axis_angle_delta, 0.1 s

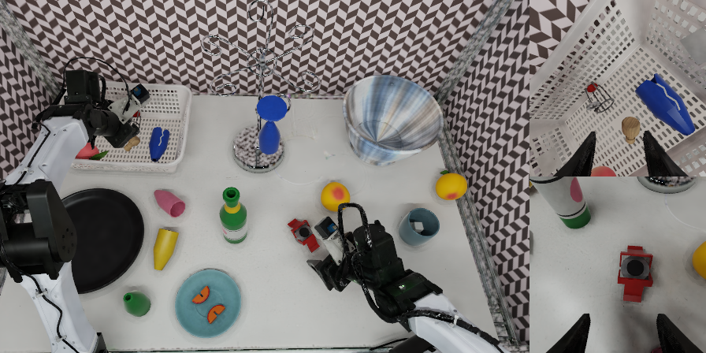R 234 -156 62, 51 47 -72, 68 -74 0, 68. L 554 315 107, 57 -16 -81, -64 -69 -32, 50. Camera -12 4 851, 49 -4 -87, -2 -100 3

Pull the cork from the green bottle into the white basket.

right position: 2.1 0.5 0.9; rotation: 0.34 -0.39 -0.85 6.1; gripper: 6.8
left position: -0.4 -0.2 -2.6; rotation: -0.35 0.92 -0.17 3.1; gripper: 5.2
